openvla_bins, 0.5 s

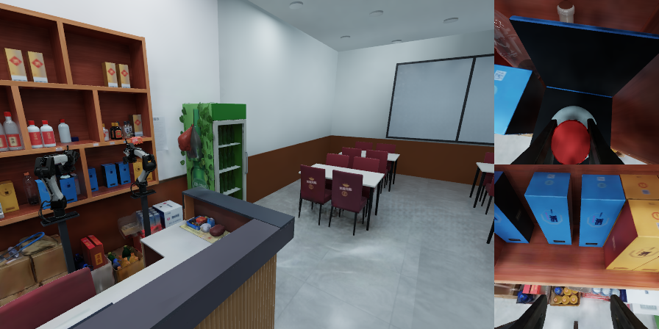R -1159 -17 2227, -64 46 61, 60 -19 78, 62. L -1517 64 1907, -71 45 55, 50 -23 84, 31. Camera 786, 0 -97 -24

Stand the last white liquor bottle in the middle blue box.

128 128 128 128 128 128 169 112 146 142 116 137 117 0
